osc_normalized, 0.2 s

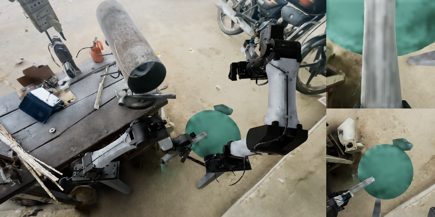R 274 -354 301, 45 2 -89, -1 -100 -3, 95. L 155 -145 -189, 26 -45 -85, -87 -49 -1, 37. Camera -194 -8 848, 52 -2 -85, -7 -100 -2

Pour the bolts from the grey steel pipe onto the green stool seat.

[0.000, 0.000, 0.000, 0.000, 0.000, 0.000, -1.00, 0.000, -0.001, 0.000, 0.082, 0.046, 0.008, 1.00]
